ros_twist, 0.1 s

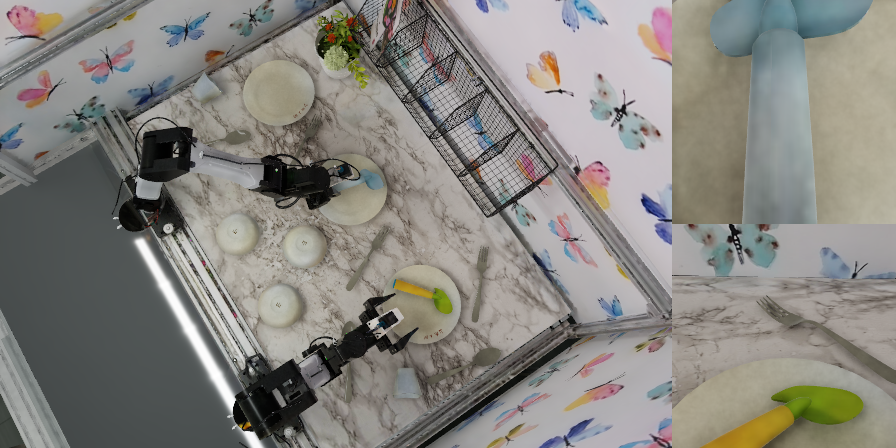R 382 -308 113, 97 -1 -24, -1 -100 2, 93. L 425 61 59, 61 -16 -77, -26 -97 0, 24. Camera 197 -303 1445, 13 20 -97, 84 -54 0

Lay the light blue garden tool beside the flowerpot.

right_twist: {linear: {x: 0.000, y: 0.000, z: 0.000}, angular: {x: 0.00, y: 0.00, z: 0.00}}
right_gripper: {position: 0.093}
left_twist: {linear: {x: 0.000, y: 0.000, z: 0.000}, angular: {x: 0.01, y: 0.02, z: 0.00}}
left_gripper: {position: 0.018}
